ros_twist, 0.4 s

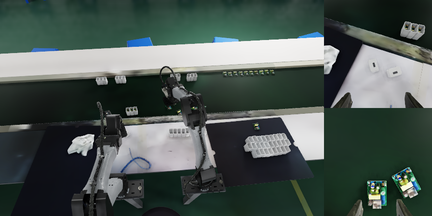R 529 -81 26, 31 13 -94, 39 -92 1, 43. L 269 232 178, 62 22 -75, 33 -94 -1, 66. Camera -157 8 984, 56 -3 -83, -7 -100 -1

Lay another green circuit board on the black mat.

right_twist: {linear: {x: -0.002, y: 0.000, z: -0.012}, angular: {x: -0.01, y: 0.02, z: 0.00}}
right_gripper: {position: 0.043}
left_twist: {linear: {x: 0.000, y: 0.000, z: 0.000}, angular: {x: 0.00, y: 0.00, z: 0.00}}
left_gripper: {position: 0.067}
